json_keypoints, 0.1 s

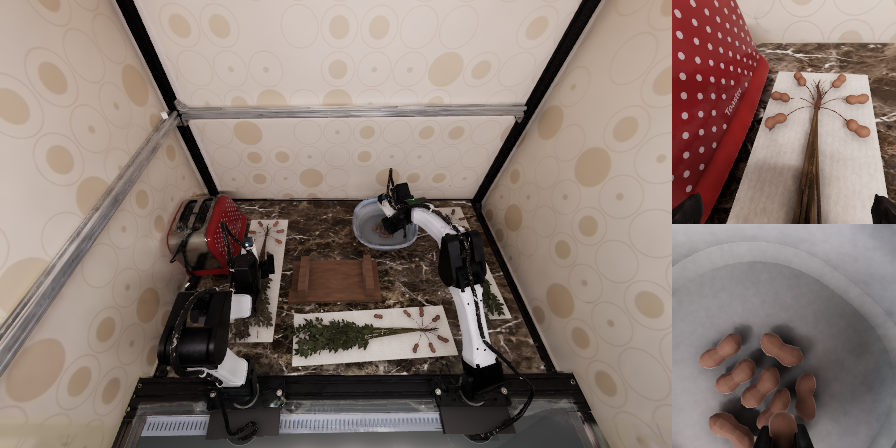R 565 -156 49, 43 13 -89, 49 -86 11, 12. L 391 344 99, 89 21 -41, 18 -98 -11, 95. Camera -127 67 896, 64 -1 -77, -1 -100 0
{"right": {"points": [512.6, -171.4, 155.6, 556.6, -141.7, 46.7, 572.6, -169.6, 50.4]}, "left": {"points": [284.2, 318.3, 148.7, 401.2, 287.8, 93.2, 380.0, 399.9, 105.7]}}

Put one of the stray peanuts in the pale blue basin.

{"right": {"points": [512.4, -170.9, 153.7, 557.6, -142.8, 45.1, 572.1, -168.4, 48.5]}, "left": {"points": [284.3, 318.3, 148.8, 401.2, 287.8, 93.2, 380.1, 399.9, 105.7]}}
